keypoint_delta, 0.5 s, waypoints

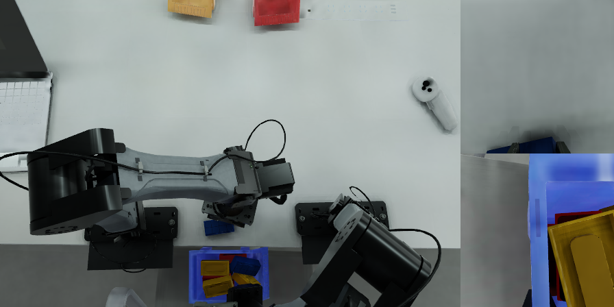R 3 848 -78, -37 89 25, 1 -27 96, 7. L -5 775 94, -7 98 -16, 97 2 -25, 29. Camera 1105, 0 96 29, 100 0 0

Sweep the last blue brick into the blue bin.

R500500500500498507500502493 L508502443498498489492498499
